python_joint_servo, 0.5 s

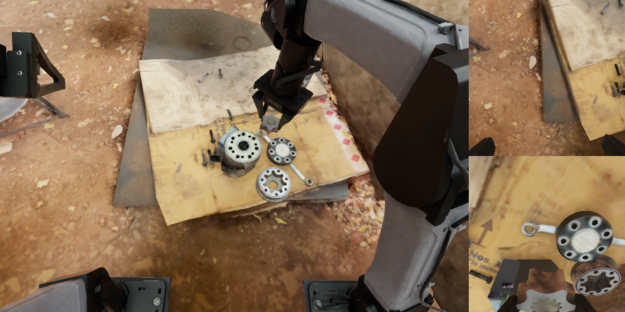R joints 20 121 108 -80 -8 58, 363 -77 114, -11 13 -99, -62 -79 -3, 47. L joints 13 76 99 -84 7 11, 274 285 321, 48 0 -88, 1 -100 0, 92. Camera 56 0 547, 44 2 -90, 1 -100 -1
right.servo_j([0.348, 2.117, 1.892, -1.392, -0.146, 1.006])
right.gripper.move(0.047)
left.servo_j([0.225, 1.322, 1.722, -1.463, 0.119, 0.191])
left.gripper.move(0.092)

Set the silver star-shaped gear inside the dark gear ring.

right.servo_j([0.357, 1.781, 1.452, -1.233, -0.147, 1.037])
right.gripper.move(0.033)
